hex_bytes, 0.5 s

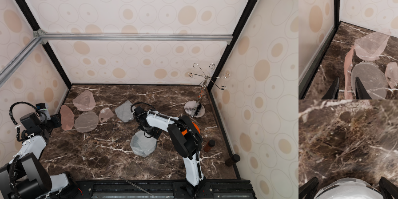R 26 867 433, 13 97 20, 86 -1 -51, 95. L -516 733 461, -9 50 86, 96 -18 20, 29. Camera 893, 1 78 63, 100 -2 0

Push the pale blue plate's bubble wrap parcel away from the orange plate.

73C7FC7BD80080080009F800800800800800800B33
